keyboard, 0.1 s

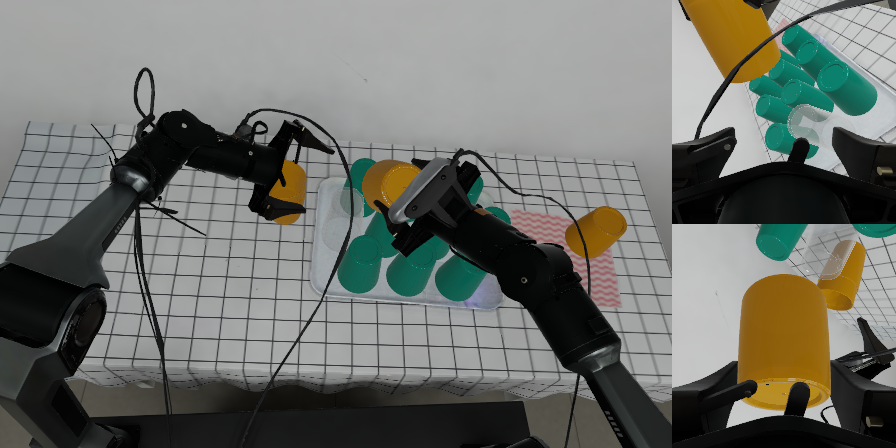R 132 536 334, -49 48 73, -64 37 -67, 71. L 6 614 391, 82 56 13, -38 69 -61, 99. Camera 838, 7 89 45, 100 -8 0

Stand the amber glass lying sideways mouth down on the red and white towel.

R> d11 f2 w4 k1 e2 j1 x41 L> a2 f1 w2 i1 j2
